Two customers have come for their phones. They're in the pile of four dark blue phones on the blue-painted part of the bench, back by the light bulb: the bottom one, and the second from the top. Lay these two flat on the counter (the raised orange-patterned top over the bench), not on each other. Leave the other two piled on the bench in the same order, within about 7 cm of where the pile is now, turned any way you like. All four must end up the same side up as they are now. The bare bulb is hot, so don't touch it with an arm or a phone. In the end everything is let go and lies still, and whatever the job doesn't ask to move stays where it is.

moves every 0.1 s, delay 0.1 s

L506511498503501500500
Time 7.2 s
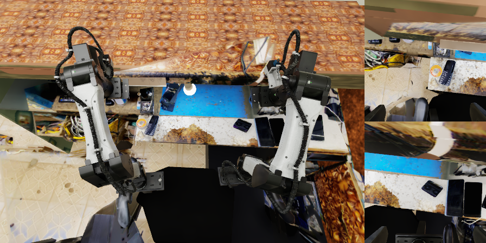C562 R572643351496588547600501508094 L434644359497589546600500507094

L512522497506502501500
L519531495510503501500
L522526498516504502500
L516516503518502502500
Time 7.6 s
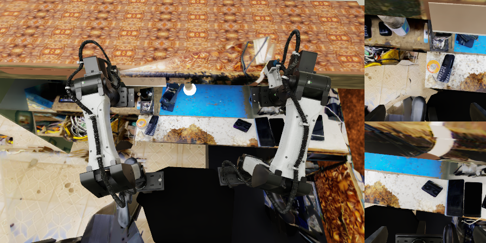C562 R572643351496588547600501508094 L438656356500589545600499503094

L515515507519502502500
L516518510519502502500
L519524509519502502500
L513512509516500501500
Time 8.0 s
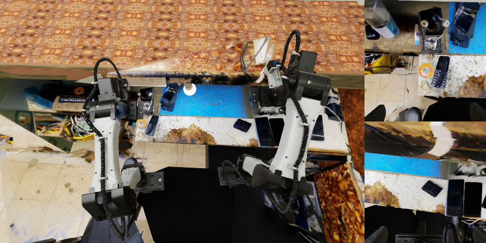C562 R572643351496588547600501508094 L445667353502584554600499498094

L511509513517499501500
L512512517518499501500
L518523514517501501500
L511511513514499501500
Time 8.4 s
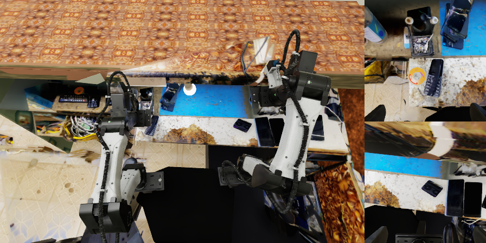C562 R572643351496588547600501508094 L451677353505578562600499493094

L510505519516498501500
L512506524517498500500
L519517523517500500500
L512508519514499500500
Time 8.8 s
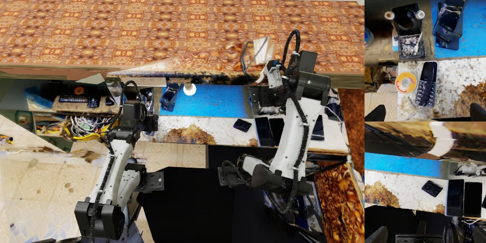C562 R572643351496588547600501508094 L457686355507574567599499489094

L512503524516498499500
L514503530517498499500
L521515531515500499500
L514509525512499499500
